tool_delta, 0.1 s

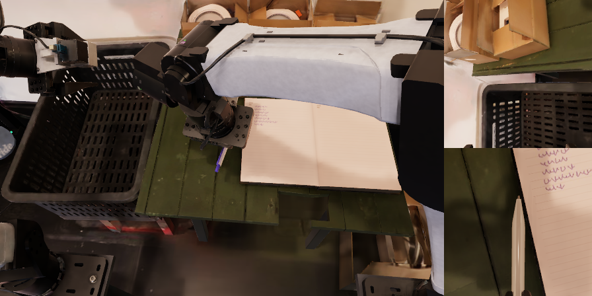R -6 476 317, 17 94 30, 95 -7 -31, 7. L -250 385 414, 59 63 51, -1 63 -78, 64. Camera 550, -3 85 52, 100 4 0

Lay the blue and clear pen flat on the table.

R483453487511500484496 L500500500500500500501
